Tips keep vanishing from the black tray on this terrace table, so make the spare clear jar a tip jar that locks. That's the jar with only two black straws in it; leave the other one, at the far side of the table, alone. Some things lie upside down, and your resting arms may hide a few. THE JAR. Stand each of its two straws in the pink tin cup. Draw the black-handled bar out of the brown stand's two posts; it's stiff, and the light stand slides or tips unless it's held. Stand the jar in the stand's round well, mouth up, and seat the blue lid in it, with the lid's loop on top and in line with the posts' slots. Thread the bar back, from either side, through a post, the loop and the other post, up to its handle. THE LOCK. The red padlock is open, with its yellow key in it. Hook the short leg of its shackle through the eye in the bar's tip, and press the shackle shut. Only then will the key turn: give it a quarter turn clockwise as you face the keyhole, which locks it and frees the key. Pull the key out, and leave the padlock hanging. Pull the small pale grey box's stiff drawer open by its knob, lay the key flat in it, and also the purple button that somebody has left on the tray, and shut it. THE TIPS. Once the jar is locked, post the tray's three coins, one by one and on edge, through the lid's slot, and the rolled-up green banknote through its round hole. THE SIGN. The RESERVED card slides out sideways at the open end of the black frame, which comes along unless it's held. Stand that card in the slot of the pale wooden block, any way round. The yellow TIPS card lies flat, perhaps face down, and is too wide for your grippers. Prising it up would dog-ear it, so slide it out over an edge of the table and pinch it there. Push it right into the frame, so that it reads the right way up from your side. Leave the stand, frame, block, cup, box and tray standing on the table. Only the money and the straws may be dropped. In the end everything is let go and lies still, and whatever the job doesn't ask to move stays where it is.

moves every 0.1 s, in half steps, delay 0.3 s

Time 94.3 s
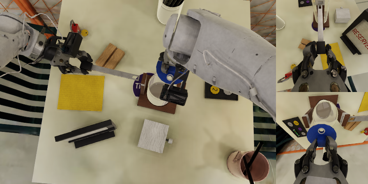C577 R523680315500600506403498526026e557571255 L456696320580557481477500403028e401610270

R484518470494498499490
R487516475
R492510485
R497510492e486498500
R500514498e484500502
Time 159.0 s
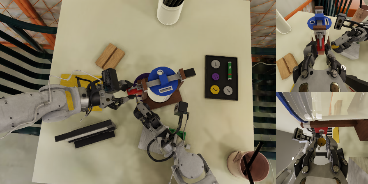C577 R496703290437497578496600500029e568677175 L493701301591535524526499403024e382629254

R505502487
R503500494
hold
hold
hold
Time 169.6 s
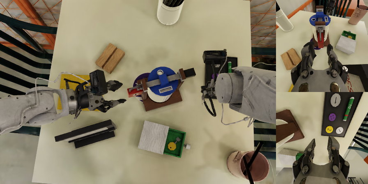C577 R561713307500597524600498505041e578584256 L485699299591535524526498404038e376626249

R523516528498494498500
R517516526498490500500
R521516526498490498500
R517514522498492498500
R512512517
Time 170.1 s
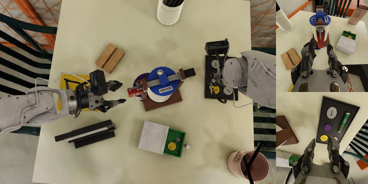C577 R567717316497598520599500516041e578591259 L485699299591535524526498404038e376626249

R512508513498496500500
R509508511
R509508511498496498500
R507508509
R507508511498496500500e504518502
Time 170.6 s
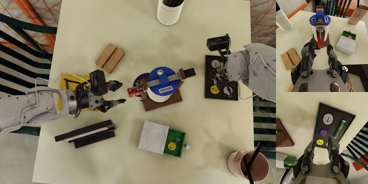C577 R570720321496598518598500521041e577596261 L485699299591535524526498404038e376626249

R505504507e508512499
hold
hold
hold
hold
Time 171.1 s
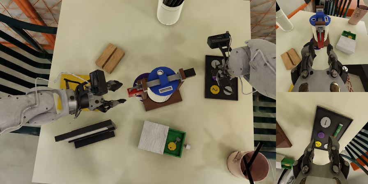C577 R572721324496598517597500524041e577599262 L485699299591535524526498404038e376626249

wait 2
R500516500
R500528498
R498524496
R496518498
R494516503
R496518500
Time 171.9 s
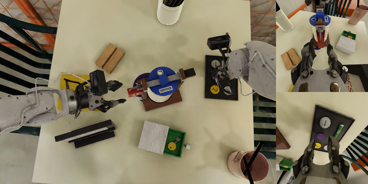C577 R572724323496599517597500523041e577602262 L485699299591535524526498404038e376626249

R496516500
R496510500
R496508500
R496508502
R496510502
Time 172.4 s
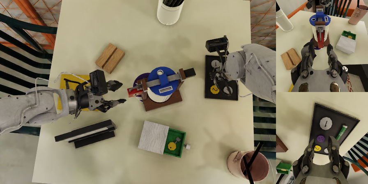C577 R572728323496599517597500523041e576605263 L485699299591535524526498404038e376626249

R496510500
R496506500
R496504498
R496504498
R496504498
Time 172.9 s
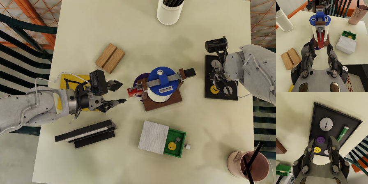C577 R572730323496598517597500523041e576607263 L485699299591535524526498404038e376626249

R496504498
R496504496
R496504496
R496504496
R496504496
R496504496
R498504496
R498504496
R498504496
R498502496
R498498496
R498498496500498500460
R498500496500498500460
R500500498500500498472
R500500498500500498476
R500500498500500500476
R500500498500498500476
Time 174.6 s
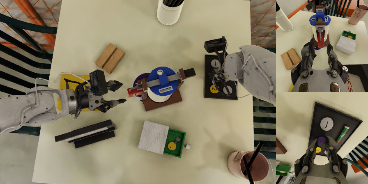C577 R571730324496598517597500524025e576606263 L485699299591535524526498404038e376626249

R500470498
R500440498
R484416482500488500490
R463410458500474498490
R445418438498468498490e516410464
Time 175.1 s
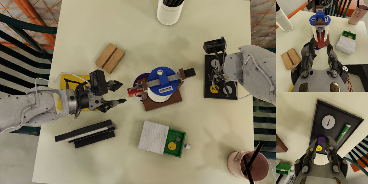C577 R571729322496599517597500525025e575605263 L485699299591535524526498404038e376626249

R440424432498468498490e518418462
R443442438500474502490
R450456447500478502490
R456466451500480500490
R472476469502486500490
